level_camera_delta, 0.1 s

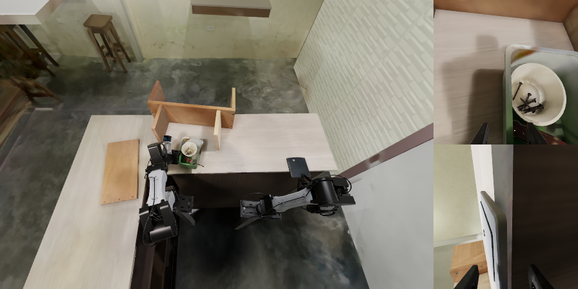R 500 982 325, -3 29 96, 0 96 -29, 49. L -205 898 443, 27 65 71, 96 -19 -18, 37. Camera 1317, 2 88 48, 100 -2 0

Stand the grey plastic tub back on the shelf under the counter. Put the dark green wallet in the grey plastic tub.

R502504520501500499501 L504513519502499500501
